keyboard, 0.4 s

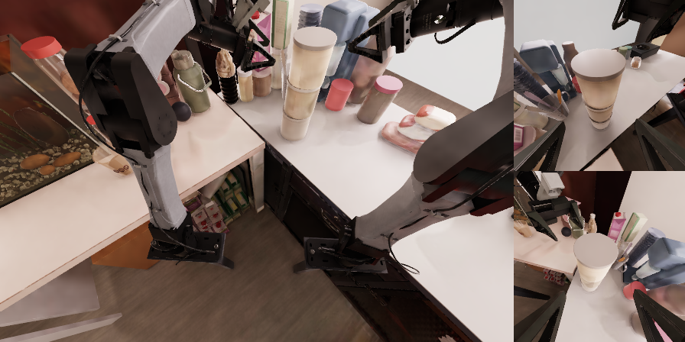R 226 189 453, -61 50 61, 64 -15 76, 91. L 21 244 510, 91 39 11, 11 2 -99, 92. Camera 563, -2 86 52, 100 3 0

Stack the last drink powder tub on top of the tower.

L> a1 r1
